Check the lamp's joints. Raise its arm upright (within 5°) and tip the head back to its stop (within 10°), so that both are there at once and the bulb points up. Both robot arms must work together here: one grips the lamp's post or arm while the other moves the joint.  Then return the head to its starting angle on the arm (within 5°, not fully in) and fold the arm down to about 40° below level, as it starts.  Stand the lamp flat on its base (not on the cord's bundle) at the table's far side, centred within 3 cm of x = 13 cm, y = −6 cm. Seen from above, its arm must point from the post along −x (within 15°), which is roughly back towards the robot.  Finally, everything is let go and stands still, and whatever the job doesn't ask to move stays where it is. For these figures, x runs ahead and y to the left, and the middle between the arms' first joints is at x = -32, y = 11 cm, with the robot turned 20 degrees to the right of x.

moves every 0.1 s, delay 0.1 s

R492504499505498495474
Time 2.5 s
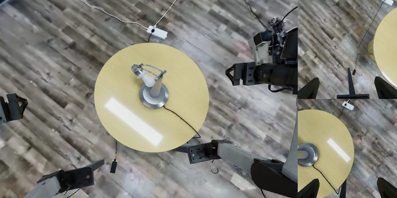C573 R592619311492586550599501516092 L408622278493589545598499517092

R485508497511495489474
R478509492515495486487
R479505487518497486500
R480507487520500488500
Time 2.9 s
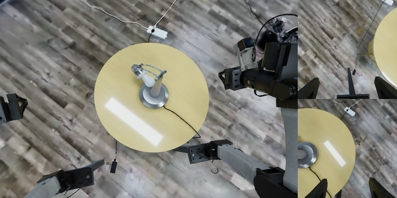C573 R582624310493580560595487527067 L408622278493589545598499517092

R480511489520502489500
R479513489520504491500
R479512490521506493500
R493505493516508496500
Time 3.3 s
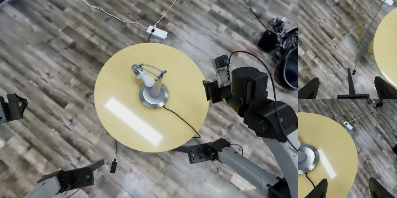C573 R569630306494566575591472532067 L408622278493589545598499517092

R494504494516509498500
R486503495519508500500
R488503494516507501500
R489505494516508502500
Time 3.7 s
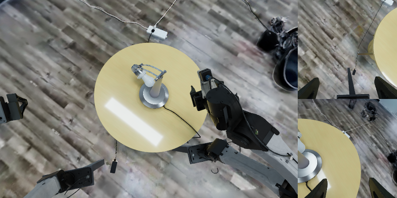C573 R561635303495554584590465528067 L408622278493589545598499517092

R484504494519508505500
R488503495515506504500
R489505495515507504500
R482506496517507507500
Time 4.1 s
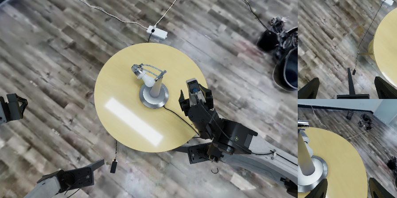C573 R553638301493540592592466522067 L408622278493589545598499517092

R487508495513506504500
R489510496512507504500
R484507497515506509500
R479511496515505510500
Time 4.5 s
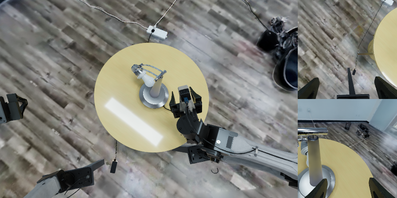C573 R543641300489523597595475517067 L408622278493589545598499517092

R484515496512505505500
R492511497508505501500
R494509498506504501500
R494506499506504504500
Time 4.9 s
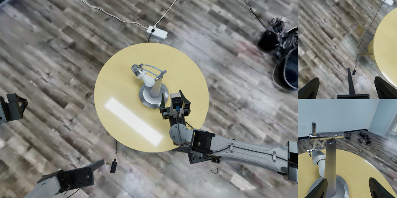C573 R536645299489511599598484513067 L408622278493589545598499517092

R493507500505503504500
R495508499504502501500
R496506499503502502500
R496506499502502503500
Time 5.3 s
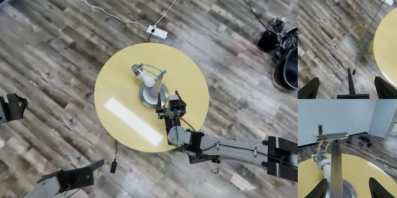C573 R533647299489506599599491511067 L408622278493589545598499517092

R495505500502502504500
R495505500502501505500
R496505500502501504500
R498504499
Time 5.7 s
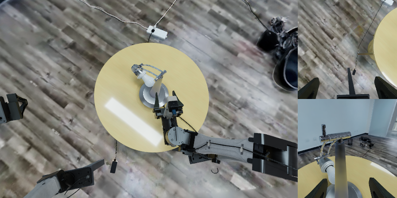C573 R531648299489502599599499511067 L408622278493589545598499517092

R500503499
R501501499
hold
R501501499
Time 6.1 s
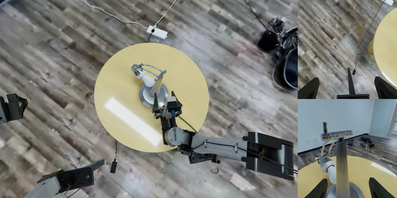C573 R530648299489501599599498511067 L408622278493589545598499517092

hold
R502500499
R502500499
R502500499
R502500499
R502500499
R502500499
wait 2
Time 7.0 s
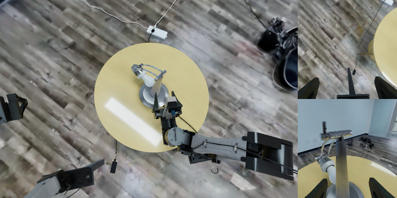C573 R530649299490501599599498510067 L408622278493589545598499517092

hold
hold
hold
R497500504
